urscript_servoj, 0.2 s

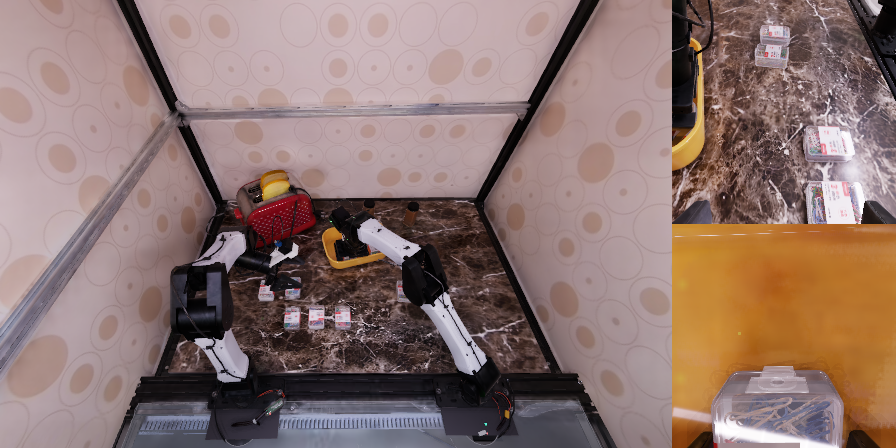R joints 38 146 132 -64 6 25, 438 11 23, 23 4 -97, 21 -98 1, 63. L joints 3 101 71 -74 63 100, 284 171 161, -5 -90 -43, -100 2 8, 80. Camera -140 57 880, 65 0 -76, 0 -100 -1
servoj([0.6646, 2.5549, 2.3068, -1.1154, 0.1022, 0.4356]) # right
rq_move(85) # right
servoj([0.0440, 1.7632, 1.2363, -1.2872, 1.1050, 1.7521]) # left
rq_move(38) # left

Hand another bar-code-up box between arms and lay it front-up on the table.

servoj([0.6653, 2.5549, 2.3097, -1.1107, 0.1042, 0.4367]) # right
rq_move(88) # right
servoj([0.0440, 1.7622, 1.2321, -1.2829, 1.1007, 1.7495]) # left
rq_move(39) # left
